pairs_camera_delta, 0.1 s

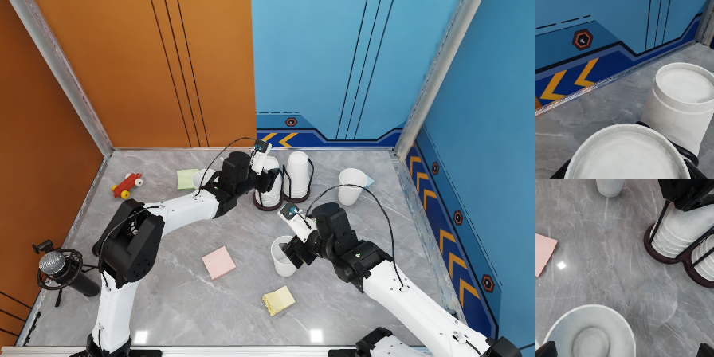R 70 141 795, -46 -6 88, 68 -66 31, 93. L 3 -37 955, 55 -37 75, 81 45 -37, 65. Camera 878, 0 -64 -77

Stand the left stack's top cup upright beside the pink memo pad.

R: position x=-5 y=-16 z=-15 rotation rx=+11.4 ry=-2.0 rz=-5.7 grip=+1 | L: position x=-2 y=-30 z=-39 rotation rx=+0.7 ry=+0.4 rz=-0.3 grip=-9
